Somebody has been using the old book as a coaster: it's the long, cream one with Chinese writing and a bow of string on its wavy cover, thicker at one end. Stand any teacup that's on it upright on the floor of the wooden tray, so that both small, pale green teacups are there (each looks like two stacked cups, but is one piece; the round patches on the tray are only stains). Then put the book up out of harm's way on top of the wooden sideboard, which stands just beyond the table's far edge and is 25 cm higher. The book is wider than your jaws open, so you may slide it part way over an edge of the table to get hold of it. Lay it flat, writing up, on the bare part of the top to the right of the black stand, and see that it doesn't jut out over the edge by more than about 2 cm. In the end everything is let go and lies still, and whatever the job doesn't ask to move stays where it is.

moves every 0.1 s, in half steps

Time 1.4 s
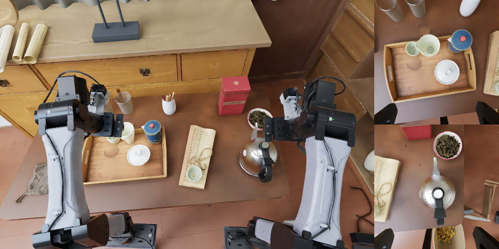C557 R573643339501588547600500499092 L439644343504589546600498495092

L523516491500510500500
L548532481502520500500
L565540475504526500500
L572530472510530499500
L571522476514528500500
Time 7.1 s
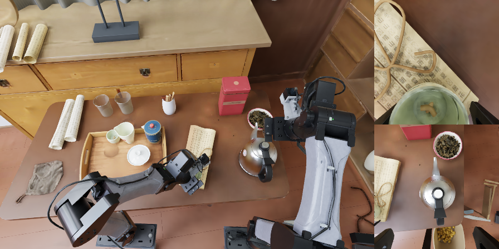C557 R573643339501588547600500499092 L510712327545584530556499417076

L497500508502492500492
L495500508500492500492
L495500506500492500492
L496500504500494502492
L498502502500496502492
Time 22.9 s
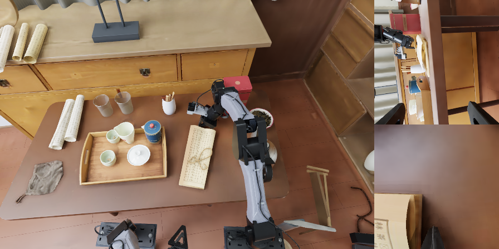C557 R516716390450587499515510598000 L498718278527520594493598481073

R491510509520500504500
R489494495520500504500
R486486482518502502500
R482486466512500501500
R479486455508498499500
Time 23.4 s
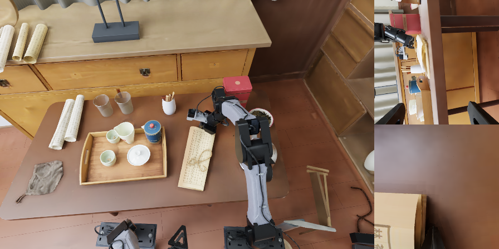C557 R515719385448585505514503599000 L498718278527520594493598481073

R478486443504496496500
R479486435502496496500
R482484430502494496500
R482484430502494496500
R483484432503496494500
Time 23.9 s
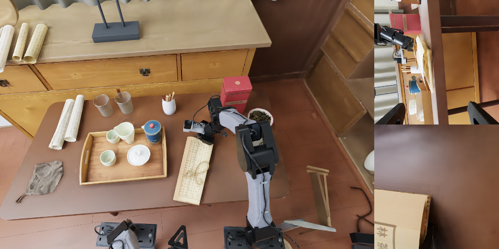C557 R512719371449586502509503600000 L498718278527520594493598481073

R485484440504496496500
R487484456504498496500
R490484467
R493482475504500496500
R493482473
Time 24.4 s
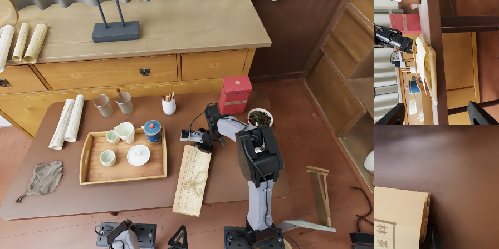C557 R510719360451587500504503600000 L498718278527520594493598481073

R493482477
R494482485
R495482489
R495482489
R494482485
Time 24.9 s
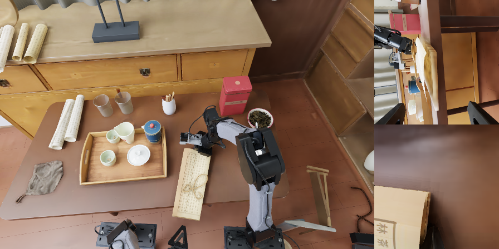C557 R509719357451587499504503600000 L498718277527521594493598480073

R494482483
R493482487
R495482493
R496482500
R498482502
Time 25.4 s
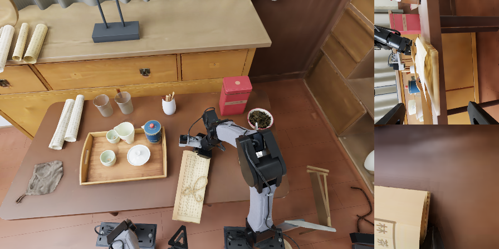C557 R509719354451587499504503600000 L498718277527521594493598480073

R498482502
R498482502
R498486504
R500492502
hold
